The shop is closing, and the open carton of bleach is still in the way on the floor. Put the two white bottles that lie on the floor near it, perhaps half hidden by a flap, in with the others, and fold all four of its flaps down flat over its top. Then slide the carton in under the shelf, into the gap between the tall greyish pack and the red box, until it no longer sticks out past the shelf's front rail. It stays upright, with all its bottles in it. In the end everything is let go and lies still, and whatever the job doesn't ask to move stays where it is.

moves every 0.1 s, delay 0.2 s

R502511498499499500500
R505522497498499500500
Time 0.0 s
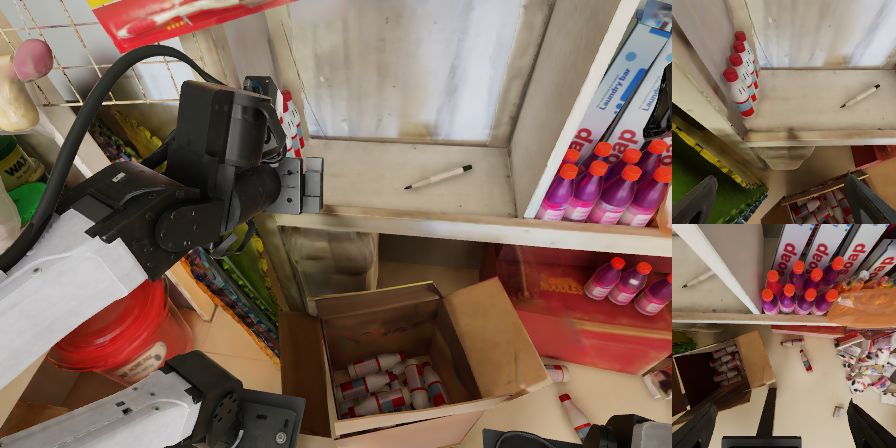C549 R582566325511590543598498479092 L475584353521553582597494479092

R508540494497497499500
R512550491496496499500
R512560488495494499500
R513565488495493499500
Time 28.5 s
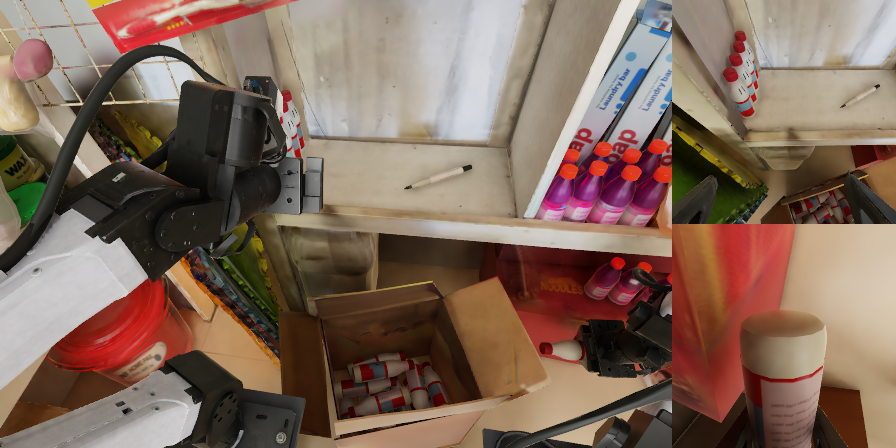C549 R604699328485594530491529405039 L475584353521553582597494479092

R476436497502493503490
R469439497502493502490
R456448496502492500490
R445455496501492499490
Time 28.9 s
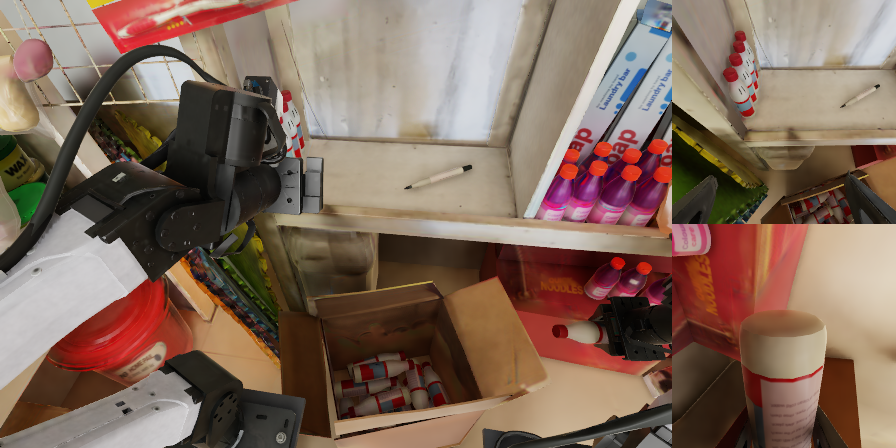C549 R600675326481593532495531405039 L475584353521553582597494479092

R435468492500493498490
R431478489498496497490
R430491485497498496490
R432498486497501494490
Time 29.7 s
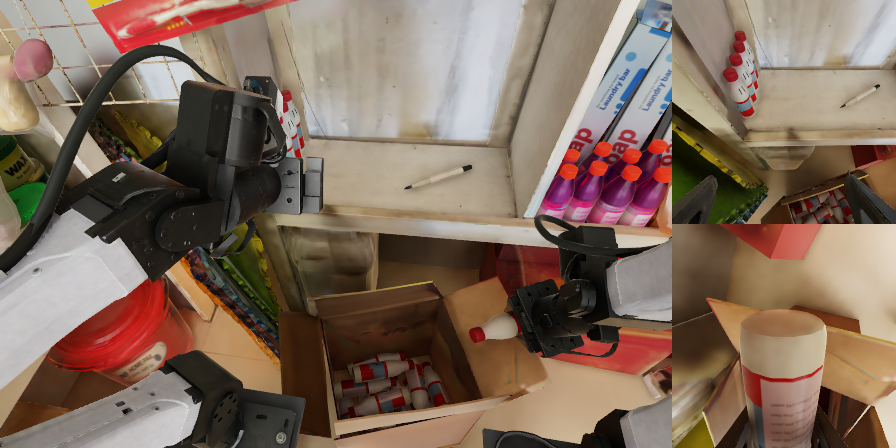C549 R558655323481592533522537410039 L475584353521553582597494479092

R449531492495508487490
R451534499496508486490
R452537513499506487490
R453541517500504487490
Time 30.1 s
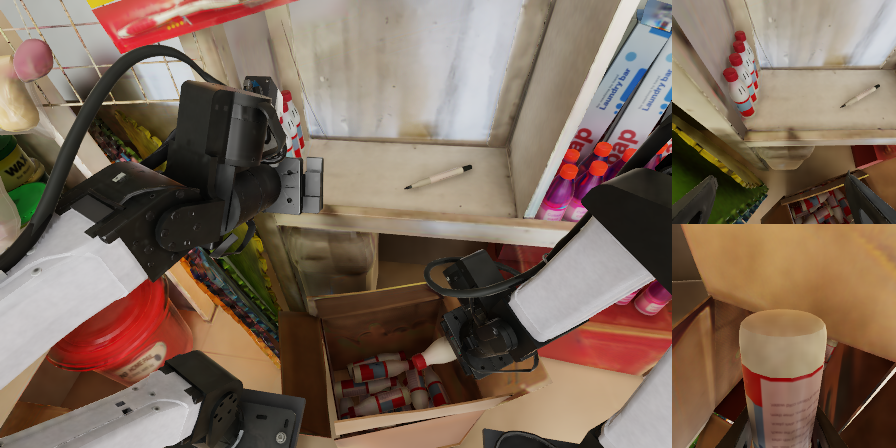C549 R531663317488596526534528410039 L475584353521553582597494479092

R461550514498503488490
R466557509496501489490
R476564501494502490490
R483570494493502492490
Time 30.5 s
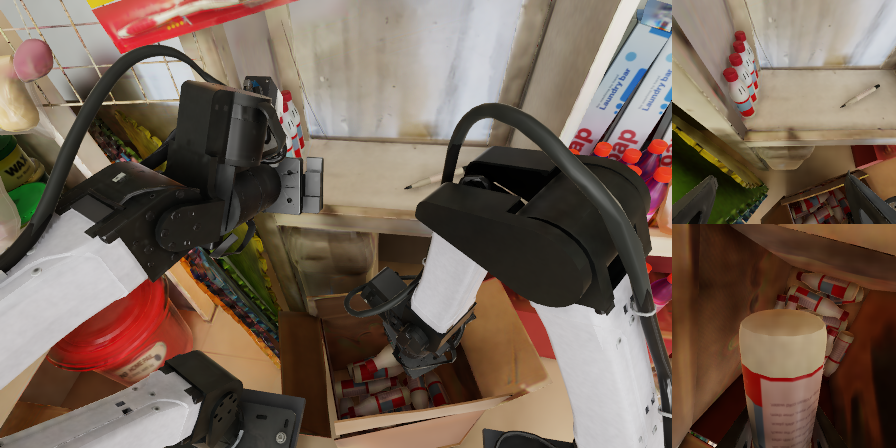C549 R513675321494597524539524411039 L475584353521553582597494479092

R493573486492504495490
R499575479491505497490
R504576474490506499490
R505576471491507500490
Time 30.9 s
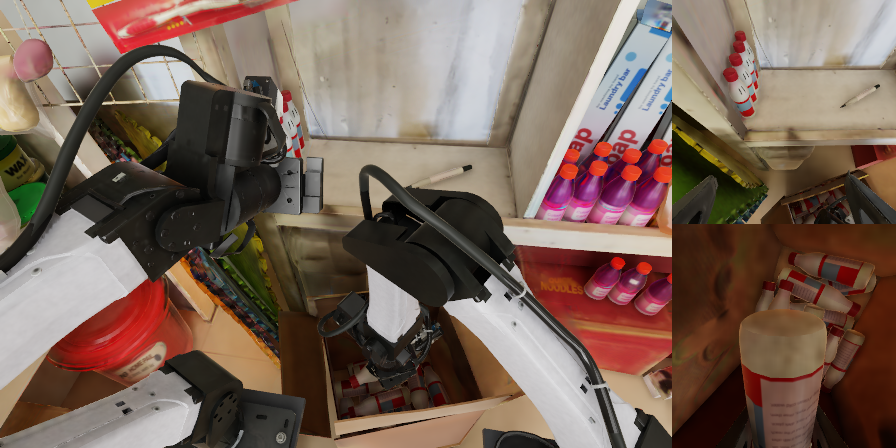C549 R504696322500599516541515410039 L475584353521553582597494479092

R508572472492507500490
R509568474493506500490
R509554480495505499490
R509543485496504498490
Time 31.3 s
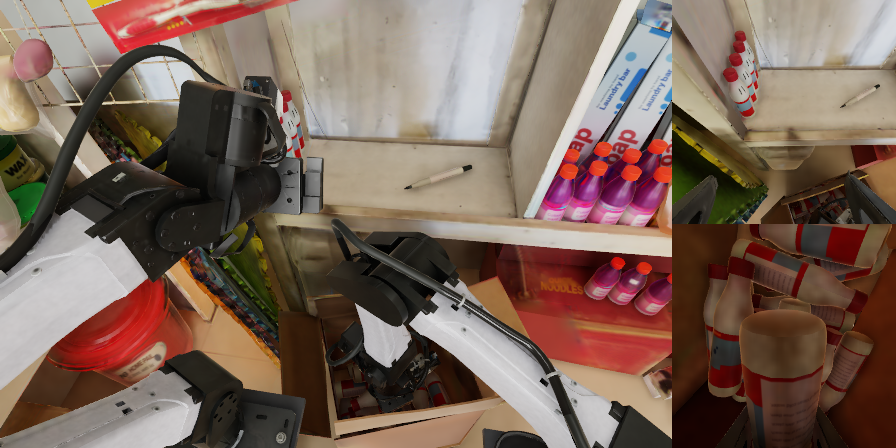C549 R504719316498600508536508407039 L475584353521553582597494479092

R508526488498503498490
R507517490498502497490
R509512489498501497518
R510511489498501496519
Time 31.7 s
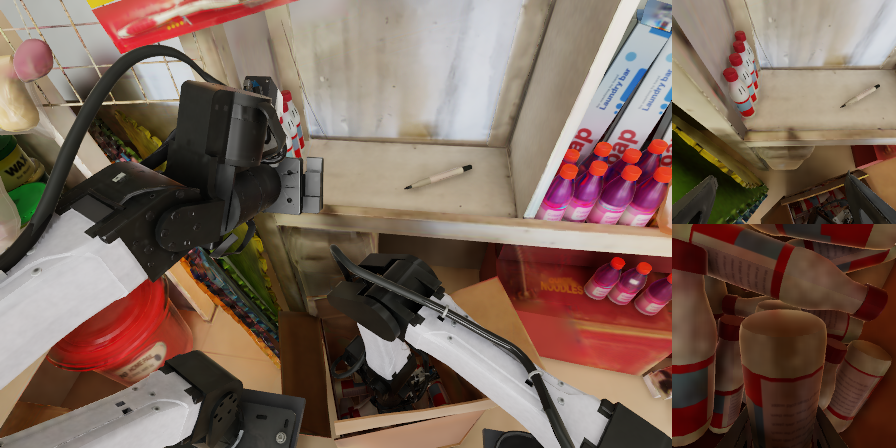C549 R504732314496600505533506406039 L475584353521553582597494479092

R513511486498501496512
R513511487498501496500
R513510488498501496500
R509507492499501497500
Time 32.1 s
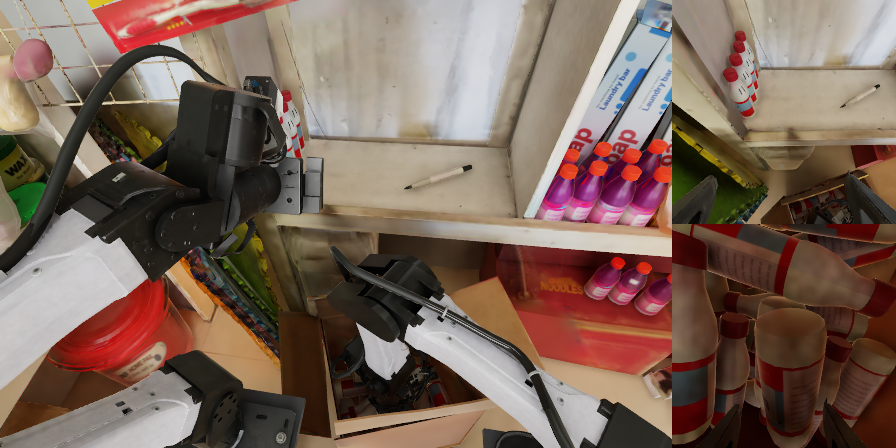C549 R503732314496600505533506406056 L475584353521553582597494479092

R504503498
hold
R502501500
R502501500
